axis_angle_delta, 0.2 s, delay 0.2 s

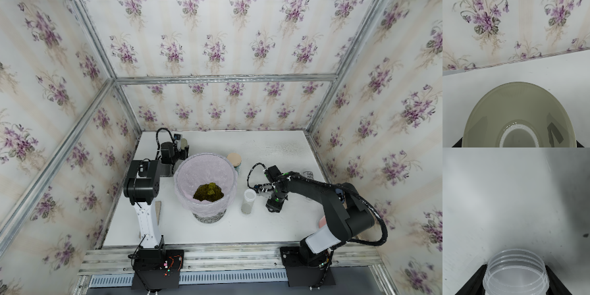R 225 -213 15, 2 1 -100, 87 -49 1, 57. L 554 259 84, 91 -22 -36, -24 -97 -2, 63. Camera -127 53 878, 64 -2 -77, -2 -100 0

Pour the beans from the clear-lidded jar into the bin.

right position: -0.2 0.0 -0.1; rotation: 0.12 0.89 0.44 0.6; gripper: 3.9
left position: -0.5 0.1 -1.1; rotation: -0.63 0.66 -0.41 0.9; gripper: 4.3
